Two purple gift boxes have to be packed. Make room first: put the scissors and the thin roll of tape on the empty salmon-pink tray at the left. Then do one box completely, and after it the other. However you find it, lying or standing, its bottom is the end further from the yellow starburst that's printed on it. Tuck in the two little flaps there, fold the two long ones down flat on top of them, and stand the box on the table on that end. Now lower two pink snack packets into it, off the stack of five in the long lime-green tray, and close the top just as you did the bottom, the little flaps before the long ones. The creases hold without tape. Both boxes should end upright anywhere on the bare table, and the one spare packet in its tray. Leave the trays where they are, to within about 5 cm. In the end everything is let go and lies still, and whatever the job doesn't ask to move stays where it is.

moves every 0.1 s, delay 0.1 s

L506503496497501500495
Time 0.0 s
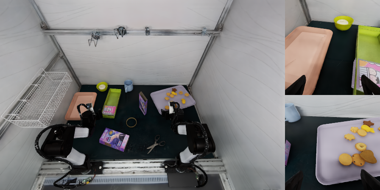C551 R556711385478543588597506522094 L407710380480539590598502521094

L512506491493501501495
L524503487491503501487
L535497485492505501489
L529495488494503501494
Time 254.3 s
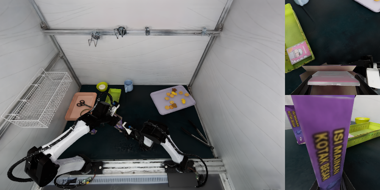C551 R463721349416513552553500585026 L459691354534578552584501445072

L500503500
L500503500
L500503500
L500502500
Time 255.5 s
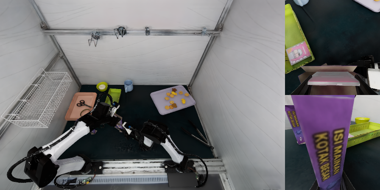C551 R463721349416513552553500585026 L459692354534578553583501445072

hold
L497505496495500503500
L494510491490500506500
L492514488484500510500
L492515487479500513500
L490516485475499516500
L487518481472499519500
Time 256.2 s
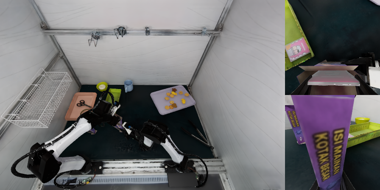C551 R463721349416513552553499585026 L459693354530584546583501445072

L486517479470499520500
L484516476469499521500
L485515477470500520500
L486515478472500519500
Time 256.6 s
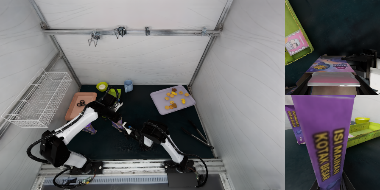C551 R463721349416513552553500585026 L459693355519594529584500446072

L489517482476500517500
L491519485480500514500
L492522487483500512500
L492524488486500510500
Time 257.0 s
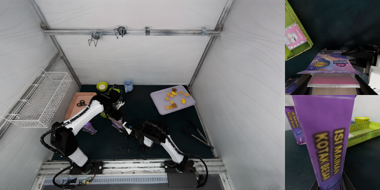C551 R463721349416513553553501585026 L460693356511598517584500446072

L493526489487500510500
L493526488488500509500
L493524488490500507500
L494522489491500506500
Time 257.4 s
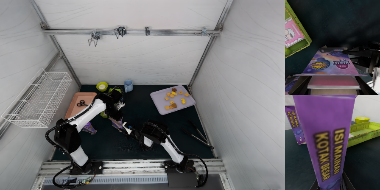C551 R463721349416513553553500585026 L459697355507599511584500446072

L494522489492500506500
L495520490492500506500
L495519490492500505500
L495519490492500505500
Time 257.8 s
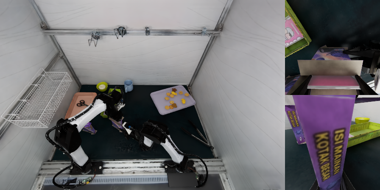C551 R463721349416513552553500585026 L459698355506599510584500446072

L495519490492500505500
L495519490492500505500
L495519490492500505500
L495519490492500505500
L495519490492500505500
L495519490492500505500
L495519490492500505500
L495519490492500505500
L495519490492500505500
L495519490492500505500
L500500500500500500500
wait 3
L501498501503500498500
L503495502507500496500
L501496500509501495500
L500496498509501494500
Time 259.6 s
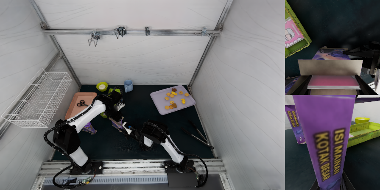C551 R463721349416513552553500585026 L459698355508599514584500446072

L499500496506501496500
L499504496502500499500
L499508498
L499510498
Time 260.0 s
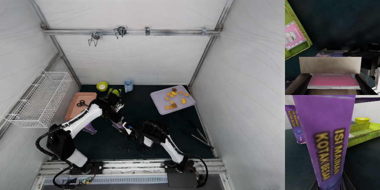C551 R463721349416513552553499585026 L458698354512597521584501445072

L499509497
L499510496497500502500
L498513496496500502500
L498515495495500503500
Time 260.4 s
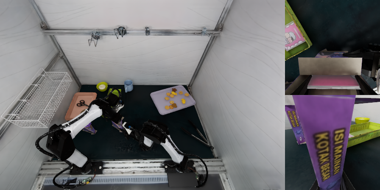C551 R463721349416513552553500585026 L458698354513597521584501445072

L498516494495500503500
L498516494495500503500
L497516494495500503500
L497516494494500503500
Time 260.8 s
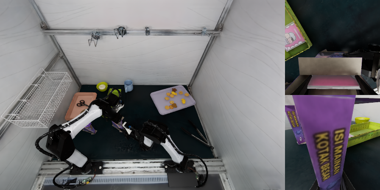C551 R463721349416513552553500585026 L458698354513597522584501445072

L497516494494500503500
L497516494494500503500
L497516494494500504500
L497516494494500504500
L497516494494500503500
L497516494494500503500
L497516494494500503500
L497516494494500504500
L497516494494500504500
L497516494494500503500
L497509493494500503500
L497502493494500504500
L497499493494500504500
L497496493493500504500
L496496492493500504500
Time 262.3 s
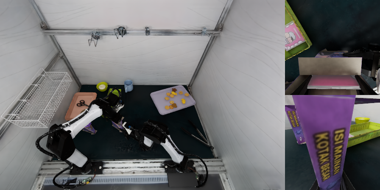C551 R463721349416513552553500585026 L458698354512597520584501445072

L496495491493500504500
L496494492494500504500
L497493494495500503500
L498495494495500503500
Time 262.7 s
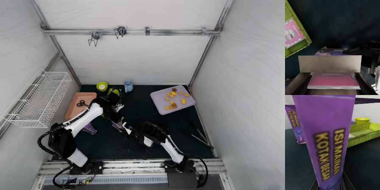C551 R463721349416513552553499585026 L458697353511598517584501445072

L498497494496500503500
L497498494496500503500
L498498494496500502500
L498498494496500502500
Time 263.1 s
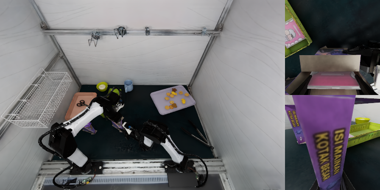C551 R463721349416513552553499585026 L458697353510598517584501445072

L498498494497500502500
L498499494497500502500
L498500494497500502500
L497500495497500502500
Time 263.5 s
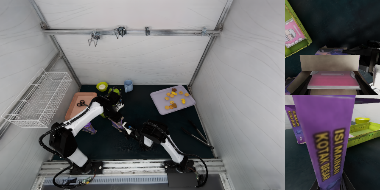C551 R463721349416513552553499585026 L458696353510598516583501445072

L497501495
L497502495
L497502495
L497502495
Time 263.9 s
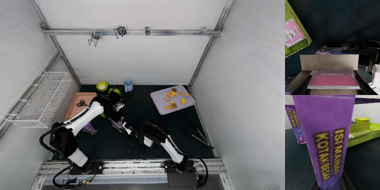C551 R463721349416513552553499585026 L458696353509598515583501445072

L497502495
L497502496
L497502496
L498501497
L499501498
L499501499
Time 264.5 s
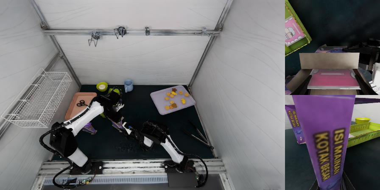C551 R463721349416513552553499585026 L458696352509599514584501445072

hold
hold
hold
hold
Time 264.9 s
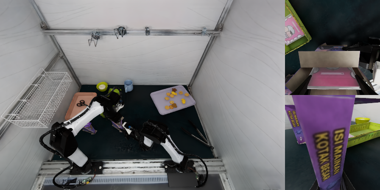C551 R463721349416513552553499585026 L457696352508599513584501445072

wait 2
L502503503
L503505504
L503508505
L503510506
L503511506
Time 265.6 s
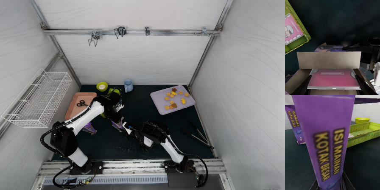C551 R463721349416513552553500585026 L457697352507599512584500445072

L503511506
L503509506
L502510505501500500500
L501511503
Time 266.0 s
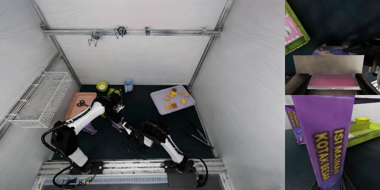C551 R463721349416513552553500585026 L458699352507599512584500445072

L501512502500500500500
L500511502
L500509501
L499508501
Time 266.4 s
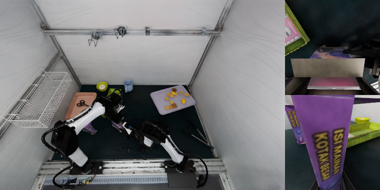C551 R463721349416513552553500585026 L458700353508599513584500445072

L499508501
L499508501
L499507501
L499507501
L499507501
L499506501
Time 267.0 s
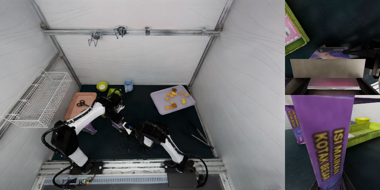C551 R463721349416513552553500585026 L458701353508599513584500446072

L499506501
L499506501
L499506501
L499506501
L499506501
L499506501
L499506501
L499504501499500501514
L500501501499500501507
hold
L500502501
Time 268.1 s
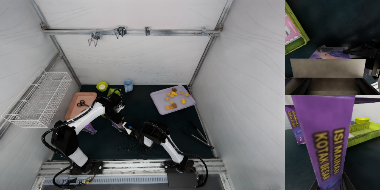C551 R463721349416514553553500585027 L458701353508599513584500446074

L499502501
L500501501
L500502501
L500502501
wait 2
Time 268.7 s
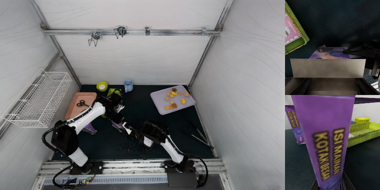C551 R463721349416514553553500585027 L458701353508599512584500446074

hold
hold
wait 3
L497496498499501502500
L496490495497501502500
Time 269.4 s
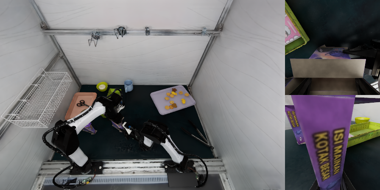C551 R463721349416514553553500585027 L458701353508599512584500446074

L496483494497501502496
L495475494
L497466495501501500491
L499459498503500498493
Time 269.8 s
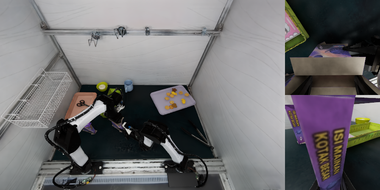C551 R463721349416513552553499585027 L457699351504600507584500445070

L504459503506499496492
L508461509509499494495
L509471510508476492487
L508478509506454490489
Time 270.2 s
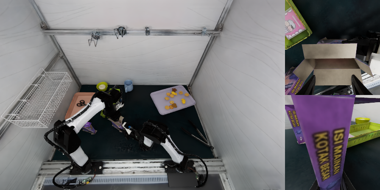C551 R463721349416513552553499585027 L456691350503600506584501445059

L507483509504435488484
L507484510504425486489
L508484511504419486484
L508484511504417485490
